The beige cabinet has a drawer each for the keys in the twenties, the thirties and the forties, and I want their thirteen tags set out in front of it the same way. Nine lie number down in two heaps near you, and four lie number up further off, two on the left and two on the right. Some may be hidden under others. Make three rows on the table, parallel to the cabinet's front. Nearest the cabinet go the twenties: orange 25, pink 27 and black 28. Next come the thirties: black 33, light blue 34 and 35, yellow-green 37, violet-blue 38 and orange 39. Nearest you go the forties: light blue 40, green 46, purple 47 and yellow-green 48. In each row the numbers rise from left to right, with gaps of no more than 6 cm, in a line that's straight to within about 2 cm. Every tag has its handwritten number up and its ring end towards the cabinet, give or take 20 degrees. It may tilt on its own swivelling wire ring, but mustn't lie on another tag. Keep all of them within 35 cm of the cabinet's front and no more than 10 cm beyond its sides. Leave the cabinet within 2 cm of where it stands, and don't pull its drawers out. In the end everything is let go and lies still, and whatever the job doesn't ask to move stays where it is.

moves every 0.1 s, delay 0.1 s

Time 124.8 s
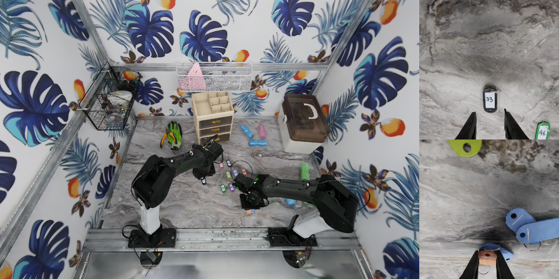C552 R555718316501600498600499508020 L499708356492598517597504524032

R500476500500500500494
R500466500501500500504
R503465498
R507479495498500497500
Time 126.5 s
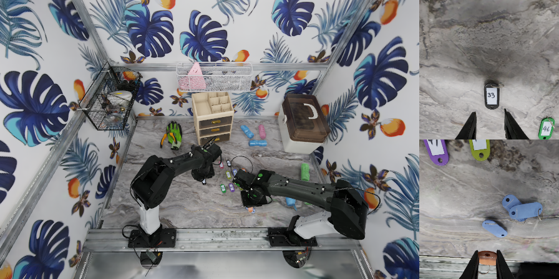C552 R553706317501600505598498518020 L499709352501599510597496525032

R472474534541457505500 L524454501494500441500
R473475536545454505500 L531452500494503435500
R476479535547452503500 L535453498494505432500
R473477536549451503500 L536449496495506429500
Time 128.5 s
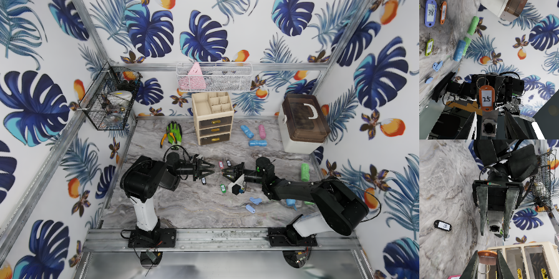C552 R522682345406521526491409541020 L513682350600503501503410544032

R499492498504497503500 L499494500504500499500
R500495499503499502500 L499497501
R500498500 L499498501
L499498502
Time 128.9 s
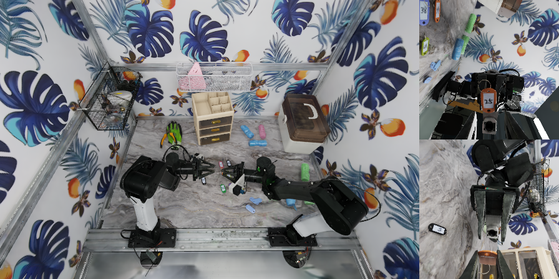C552 R521679344404517524493407537020 L513681350600502500502409542032

R501503500 L500499501
R501504500
R501504499
R501503500
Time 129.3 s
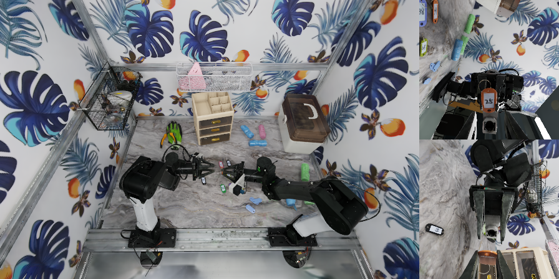C552 R521679344404517524493407537020 L513680350600502500502408540032

R501502500
hold
hold
hold
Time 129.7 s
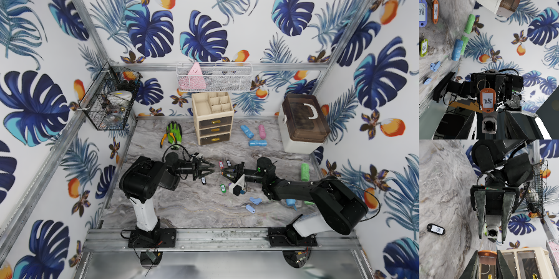C552 R521679344404517524493407537020 L513680350600502500502408540032

hold
hold
L509501500500499501524
L517502500501498502524
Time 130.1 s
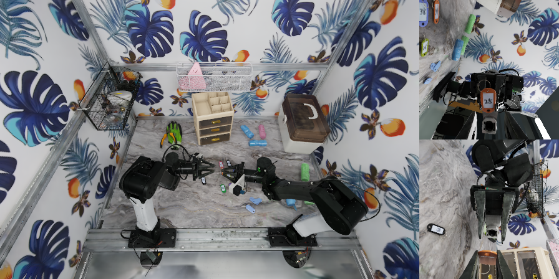C552 R521680344404517524492407537020 L513680350600503501502409541044

L522503501501497502513
L524502502502497503500
L521501506502497502500
L517499508502497501500
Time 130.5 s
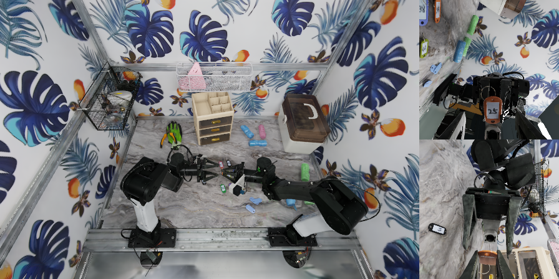C552 R521680344405518524492408538020 L519682349600506502505409541056

L511498507502497500500
L507499505
L505499504
L504499503
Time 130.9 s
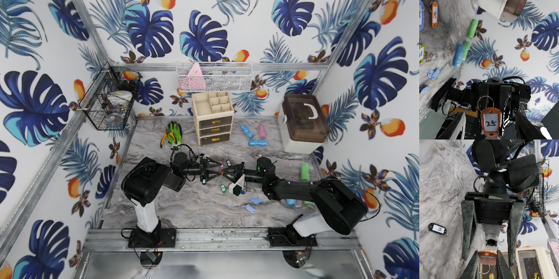C552 R521680344405518524492408538020 L521682350600506505504408540056

L504499502
L504499502
L503499502
L502500502
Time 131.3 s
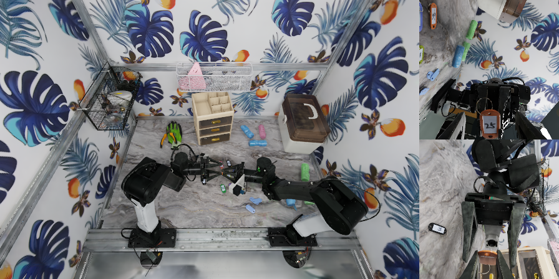C552 R521680344405518524492408538020 L522681351600506505504408539056

L501502501
L501503500
L501503500
L500502500
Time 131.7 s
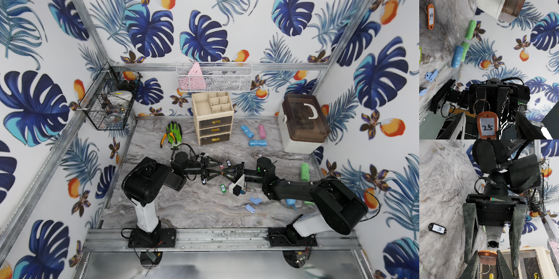C552 R521680344405518524492408538020 L522681351600506505504408539056

hold
hold
hold
L500500501500500500460
L500501501500500500460
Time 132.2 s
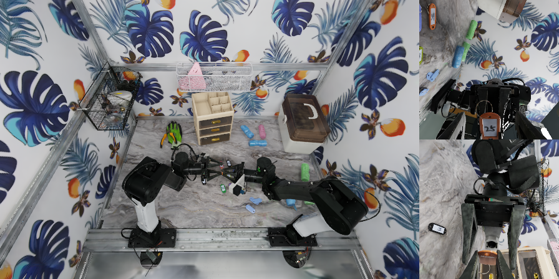C552 R521680344405518524492408537020 L522682351600506505504408539038

L500501502500500500476
L499500502501500500491
L499500501501500500491
L499500501501500500491
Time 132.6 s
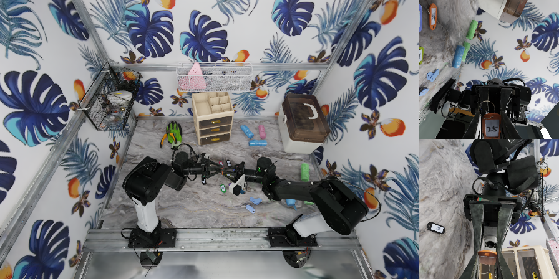C552 R522680345405517525493407537020 L522682351600506504504408540023

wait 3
R500501499499499500514
R500501499499499500513
R512499495497502499509 L492501502500500502490
R523498492496504498500 L485503503500500505490
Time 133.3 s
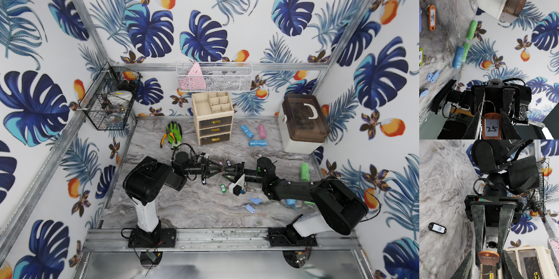C552 R522680344405519525492408539032 L522682351600506504504408538023

R534505483485515492500 L484508508500500512490
R538515476474525486500 L486510511502501518490
R538529473462534480500 L491514513503503527490
R539544475454540475500 L491525512501503534490
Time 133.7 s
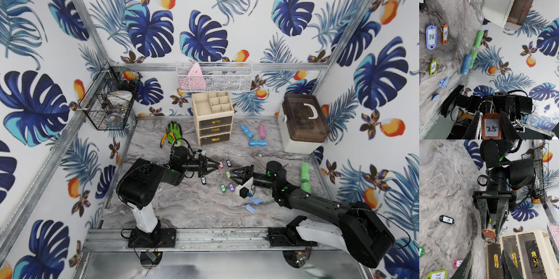C552 R532675337411527537496414551032 L519682358598519507516406532023

R541557479448546471500 L488541513499501548490
R545553481448549469500 L484551514499500559490
R548547480451551469500 L482556515500499569490
R551543478453552469500 L480563513500500576490
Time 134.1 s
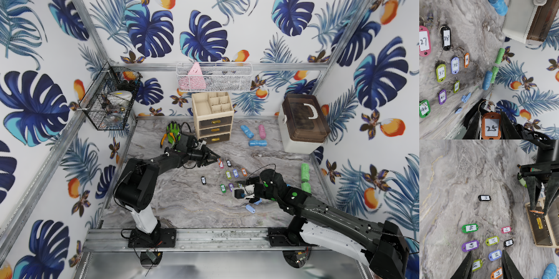C552 R539687328439568542504450587032 L519686370583555513551417525023

R551540474455552469500 L473570508499499579490
R551537471456550470500 L463571506499497579490
R548534467459547472500 L458566505499495570490
R546533464461544474500 L457558506500495561490
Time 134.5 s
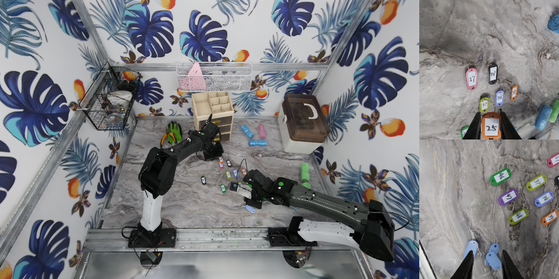C552 R551700320481596521537488592032 L522703378530594516592467520022

R535532471473532481500 L459546500499496543490
R523529479483521489500 L465535497499496528490
R511517487492510495500 L472524492498497516490
R506510493495504497500 L481517493499497510490
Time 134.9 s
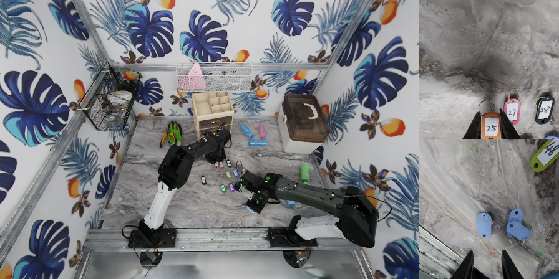C552 R560709314501600501560499580032 L515715380500599517598497522022

R501504498 L485515491498497507490
R500503499 L488512492498498506490
R501502500 L489510491497498505490
R501502500 L489509491497498505490
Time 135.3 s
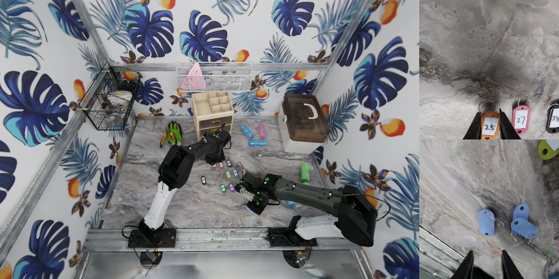C552 R560710313501600500562499579032 L514717380498598518598498522022

L489509491497498505490
L489509490497498506490
L490507491497498505490
L493504493497498504490
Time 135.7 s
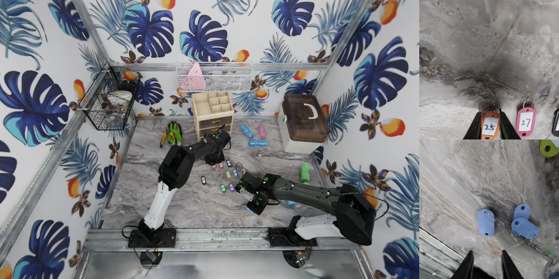C552 R561710313502600499562499579032 L513718380496598517598500522022

L495503494498498502490
L497502495
L499501497
hold
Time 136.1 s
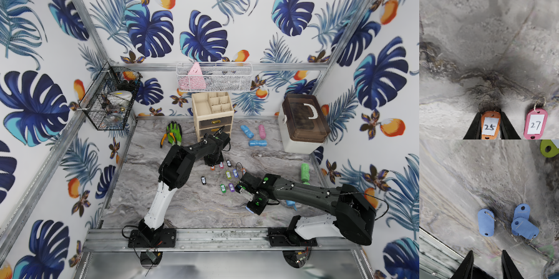C552 R561710313502600499561499579032 L511719378493599516597503523022

hold
hold
hold
R500507500501500500509 L501499499500495499490
R500515499501499500509 L501499499500489498490
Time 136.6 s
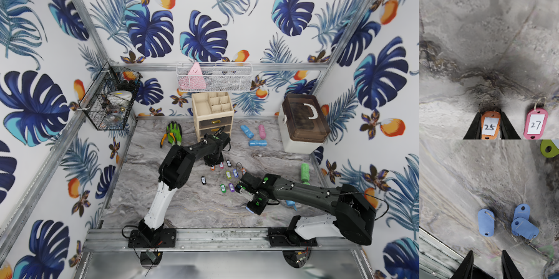C552 R561711313502600499561499579036 L511719378493599515597503525022

R500521499501498500505 L500499498501485497490
R502524498 L500498498501484496490
R501521499 L500499499501488497490
R499517501 L500498499500492497490
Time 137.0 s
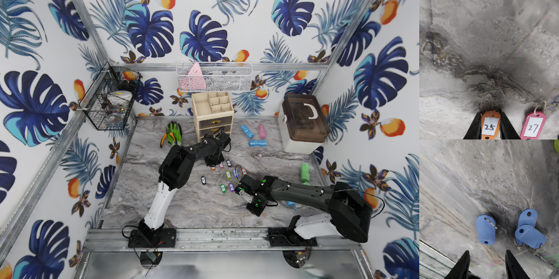C552 R561716313503600499561499579041 L512719378493598516593501537022

R499514501 L500498498500496498490
R500513500 L500498498
R501512499 L500498498
R502511499 L500498499
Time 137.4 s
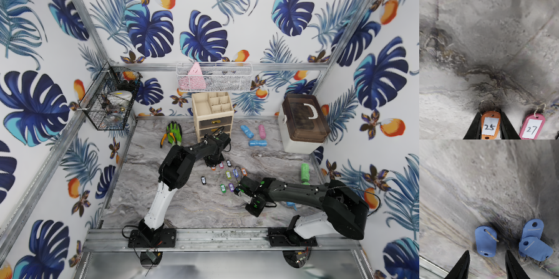C552 R560719313502600499561499580041 L511719378493598516592500540022

R502508498 L500498499
R503506498 L500498499
R503505498 L500498499
R504505497 L500498499
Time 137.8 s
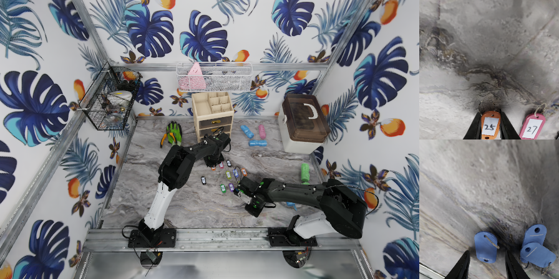C552 R560720314501600500561499580041 L511719378493598516591500541022

R504505497 L501498499
R504504497 L501498500
R501502499
hold
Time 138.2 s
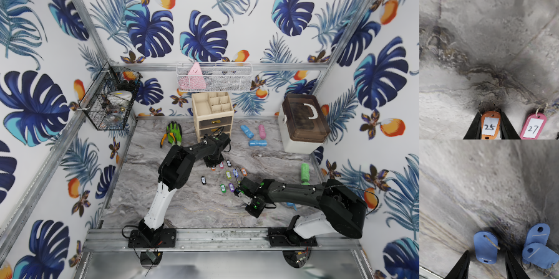C552 R561721313502600500561499580041 L511719377494599516591500541022

L500498501
hold
hold
hold
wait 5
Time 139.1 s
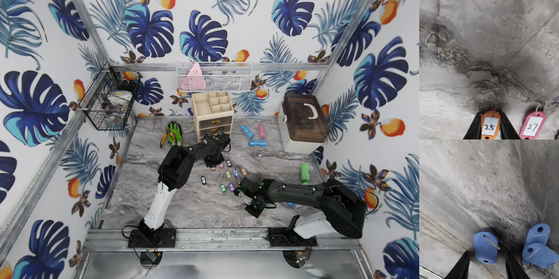C552 R561721313502600500561499580041 L512719377494599515591499540022

R500502499500500500473 L501499501500500500514
R500502499500500500473 L501498501500500500512
R501501499500500500485 L501485501500500500508
R502499498499500500494 L501471502
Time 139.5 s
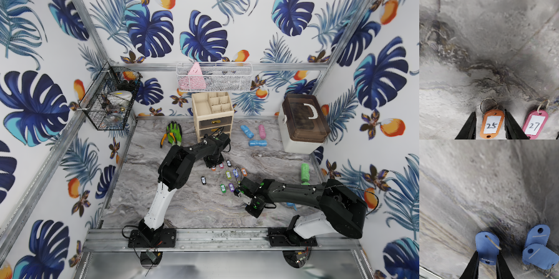C552 R560721313501600500560500580020 L511719376493599513591501540033

R502485499499500500494 L502456495508508489500
R501471499500500500494 L502446485514515478500
R488455511498500511504 L502446478520524467500
R473444523497501524500 L511448486526530457500
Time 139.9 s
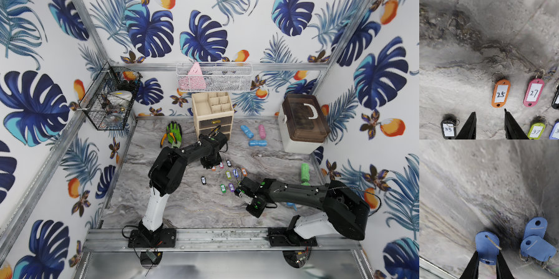C552 R560716313499600500560501580020 L508706367508598518594487530033

R463448530494500538500 L519456495530534451500
R458454528492498548500 L524460497531537450500
R453460525491495556500 L528457496534539448500
R445457527493494563500 L529449492536540446500
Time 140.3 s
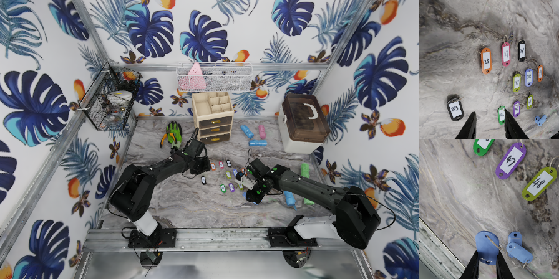C552 R552704324462592494560530574020 L506700360555579527582443499033

R440455530495494567500 L526441487538540445500
R441453530496494569500 L523434482539540445500
R447453527497495563500 L519433480538537450500
R454450526499496557500 L514437477535534456500
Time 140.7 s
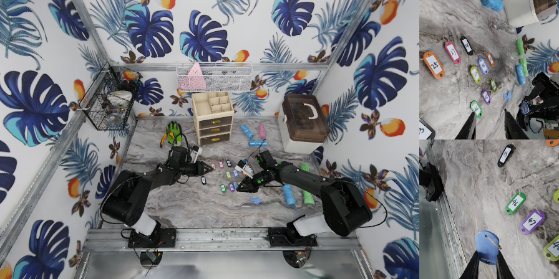C552 R537698333418555488534566567020 L510690355591536521542417463033

R462450524501496547500 L509449477529527466500
R470451523503496540500 L504457478524521473500
R474453522504496534500 L501466483519514482500
R476456519504497530500 L500474488515509489500
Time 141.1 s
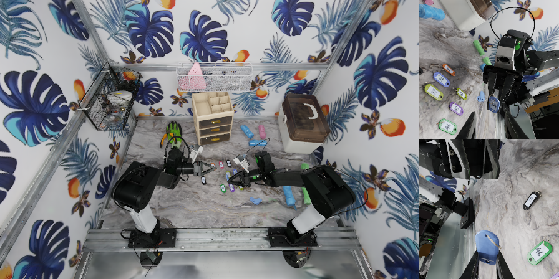C552 R528691340403522488510577563020 L513681351599508506510418444033

R480460514505497526500 L499481493511505493500
R483462511505497522500 L499489496508503495500
R489466505506497517500 L499493498507502497500
R494470501507497512500 L499496498505501498500
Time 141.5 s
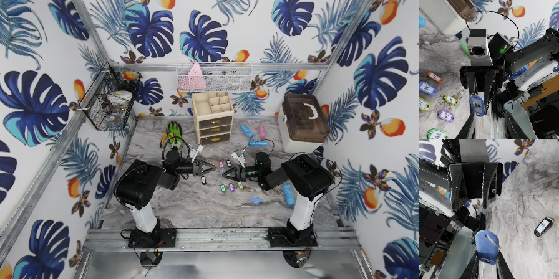C552 R522688344401504488496580560020 L513677349600503502504421439033

R497472500508498508500 L499499499504500498500
R498480501507498505500 L499500500503500499500
R498485501505498504500
R498487501505498503500
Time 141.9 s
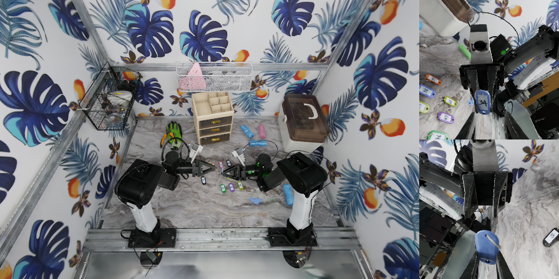C552 R522683344401500487491577563020 L513677349600502502503423437033

R499489501505499503500
R499494500
R499497500
hold
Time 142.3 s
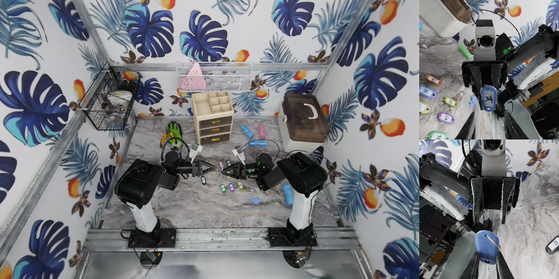C552 R522681344401497486489575566020 L513676349600502502503423436033

hold
hold
hold
L509499501500500500524
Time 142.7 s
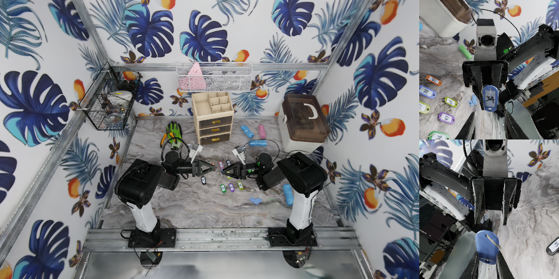C552 R522680344401497486488574566020 L513676349600502502503423436033

L518499501500500500524
L524499502500499500513
L528500503
L524502505
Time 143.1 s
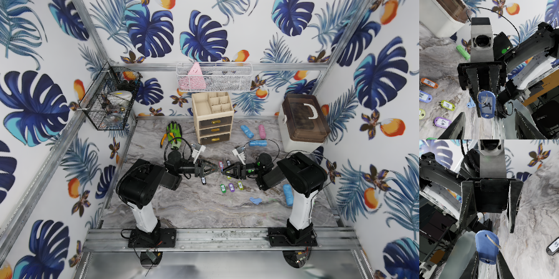C552 R522680344401497486488574566020 L518676348600501500501425434056

L519502507498497501500
L513502507498497501500
L508502506
L505503505
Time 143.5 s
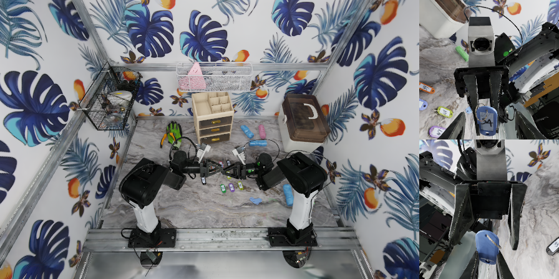C552 R522680344401497486488574566020 L522676349600502501502424435056

L505502504
L505502503
L505502503
L504502502
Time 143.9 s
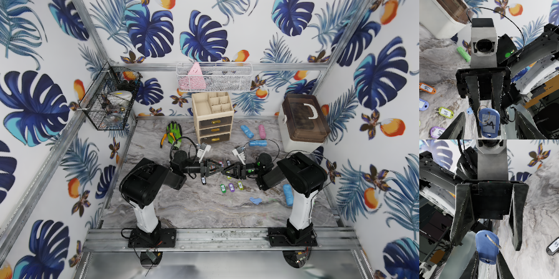C552 R522680344401497486488574566020 L522676349600502502503424435056

L502501501
hold
hold
hold
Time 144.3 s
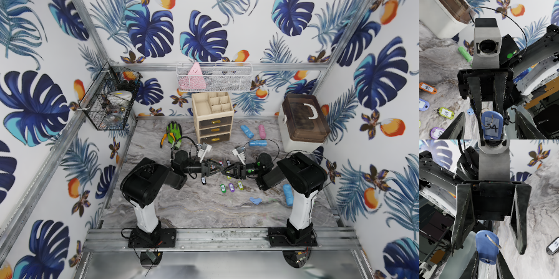C552 R522680344401497486488574566020 L523677350600503503504423436056

hold
L500499500500501499460
L501499500500501499460
L501499499500501499476
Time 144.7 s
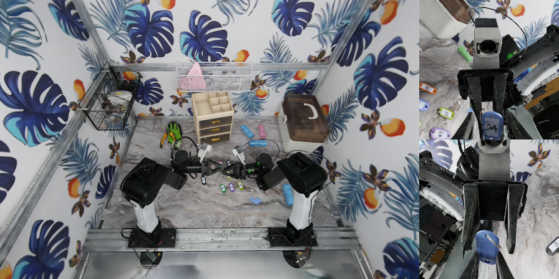C552 R522681344401498486489575566020 L523676350600502502503423436020

L500499499500500500493
L500499499500500500494
L500499499500500500494
L500499499500500500504
hold
R501500499500500500514
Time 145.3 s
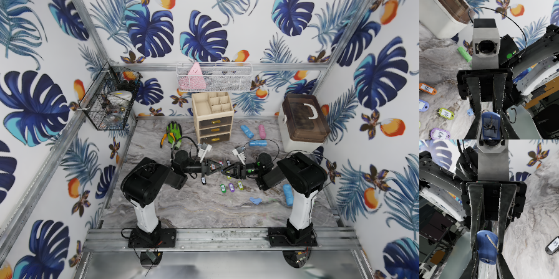C552 R522681344401498486489575565020 L523676350600502502503423436020

R501500499500500500513
R512501500498502499509 L493501500499499502500
R523502501496504497500 L485503502498497504500
R531506497487513491500 L482510504496492512500
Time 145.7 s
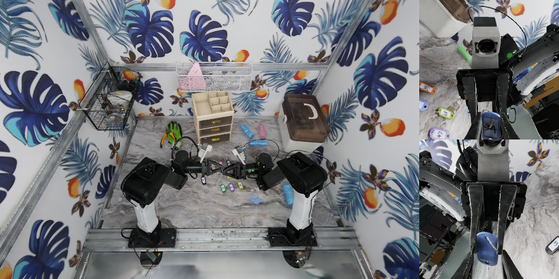C552 R523681344401498487490576565032 L523677350600503502504422437020

R535509494478521485500 L481517506494488520500
R533516489469529479500 L483529508489482531500
R532527491461535474500 L484542511484477540500
R533542492453540470500 L484552513479473548500
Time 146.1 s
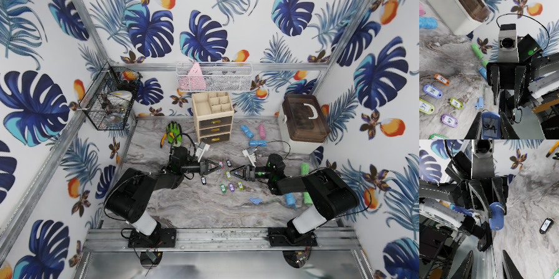C552 R533676341401510509513584552032 L519677353596524517529423443020

R534552491448543468500 L483558509477471553500
R535559486444545467500 L478561507475469556500
R538560485443547466500 L472559506476468558500
R541552486446548466500 L468559507475466559500
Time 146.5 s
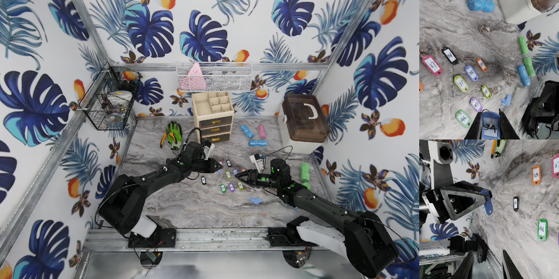C552 R539684338416545532548588504032 L521687356569567529573438470020

R545546486448549465500 L464561505475465560500
R548543482450550465500 L460560501476465559500
R550541479452550464500 L457555498477465559500
R552540475453550464500 L457549495481470550500
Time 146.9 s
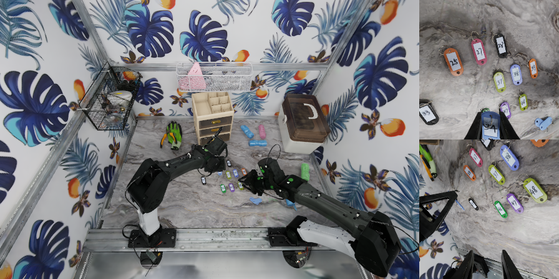C552 R545692336449581530561558446032 L520702361518596523598481505020

R554536472455549464500 L458542492485476541500
R554534469458546466500 L459534487490484529500
R552531466460543467500 L467526488493490519500
R544530470471532475500 L476519490496494512500
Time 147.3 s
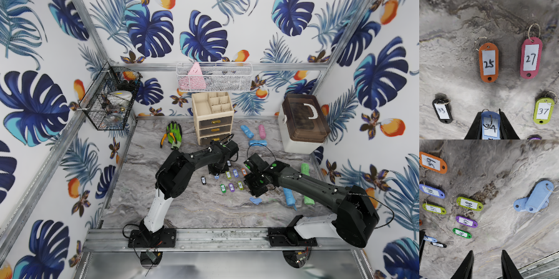C552 R555703331485599505542511410032 L515714361488598513597509523020

R535528476481522481500 L482518492497497509500
R526517482490513488500 L483518492497498509500
R521511485493508491500 L484516492496498508500
R518507488495506492500 L485513493497499508500
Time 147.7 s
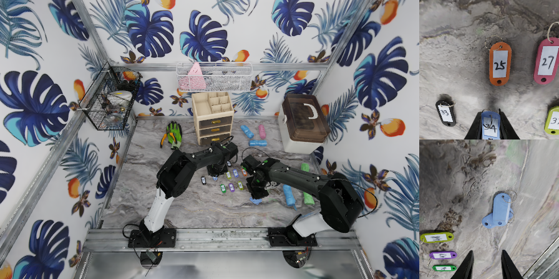C552 R560709328495600494528496404032 L514716361485598513596511524020

R516506489496504492500 L485511493497499507500
R516505489496504493500 L485511493497499507500
R516505490496503493500 L485510492496499507500
R514504491496503494500 L487508493497499506500
